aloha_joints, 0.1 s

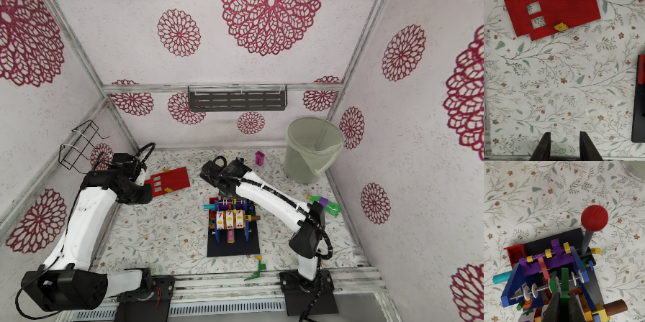R joints 52 107 111 -85 26 66, 285 -49 241, 46 -15 -88, -27 -96 3, 8. L joints 0 76 79 -76 0 -1, 268 303 234, 31 0 -95, 0 -100 1, 25. Camera -116 -46 884, 65 -3 -76, -4 -100 0
[-0.002, 1.329, 1.386, -1.319, 0.006, -0.011, 0.26, 0.915, 1.866, 1.929, -1.481, 0.447, 1.153, 0.08]

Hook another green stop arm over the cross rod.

[0.000, 1.325, 1.376, -1.315, 0.015, -0.010, 0.26, 0.924, 1.821, 1.845, -1.448, 0.516, 1.169, 0.00]
